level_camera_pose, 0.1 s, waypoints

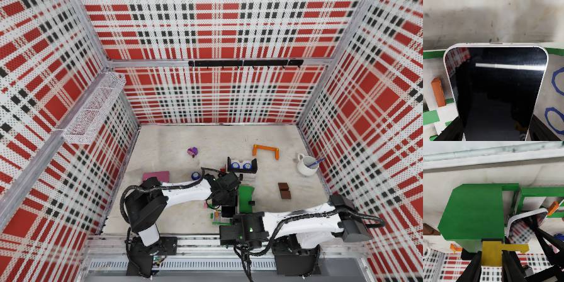R 133 764 203, 5 86 50, -100 1 8, 20. L 77 823 294, 33 94 8, 94 -32 -11, 71. Camera 885, 0 77 63, 100 0 0
R533691301505586550400501508020 L519706324533594508594468489071

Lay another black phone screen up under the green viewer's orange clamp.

R533691301503586551400500506007 L518711322529595507595471489058
